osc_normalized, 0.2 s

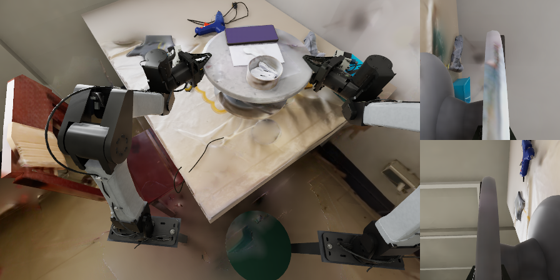R 507 -151 207, 72 70 -2, -2 0 -100, 17. L 505 154 207, 71 -71 -2, 2 0 100, 17. Camera -29 85 658, 46 7 -88, 9 -100 -4

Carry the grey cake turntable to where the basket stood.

[0.180, -0.014, 0.002, 0.000, 0.000, 0.000, 1.00, 0.179, -0.014, -0.001, 0.000, 0.000, 0.000, 1.00]
